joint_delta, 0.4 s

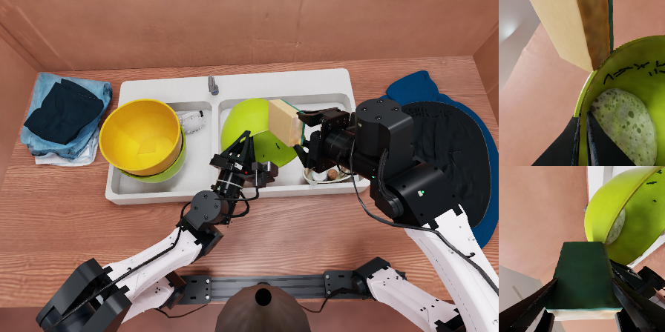R joints 27 64 75 -40 -15 109, 286 -64 380, 66 61 -45, -60 6 -80, 55. L joints -44 72 23 61 -21 67, 307 34 308, 90 -38 20, -1 -49 -87, 5. Camera 3 19 887, 38 2 -93, -3 -100 -4

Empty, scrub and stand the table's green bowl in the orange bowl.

R478543577460481487460 L497500496500496499495
